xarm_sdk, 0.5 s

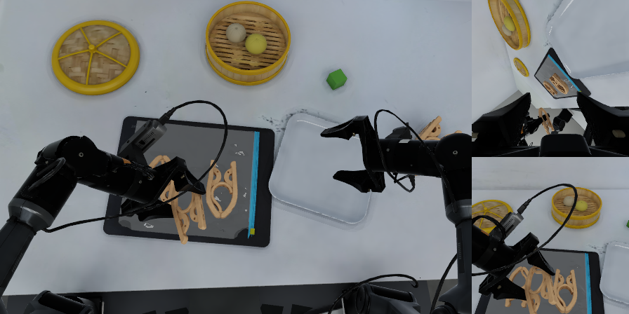R 268 -205 190, 28 67 -69, -69 -35 -63, 85. L 186 75 192, -10 -68 -73, -40 70 -60, 68. Camera 3 26 901, 34 -6 -94, -3 -100 5
right.set_servo_cartesian([268.0, -205.2, 190.4, -137.8, 21.2, -44.8])
right.set_gripper_position(721)
left.set_servo_cartesian([186.4, 75.4, 192.3, -140.6, -19.7, -165.9])
left.set_gripper_position(582)

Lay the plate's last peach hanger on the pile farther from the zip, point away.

right.set_servo_cartesian([286.9, -269.1, 161.8, -148.1, 13.0, -47.7])
right.set_gripper_position(728)
left.set_servo_cartesian([204.3, 91.8, 160.8, -150.7, -14.1, -169.1])
left.set_gripper_position(525)
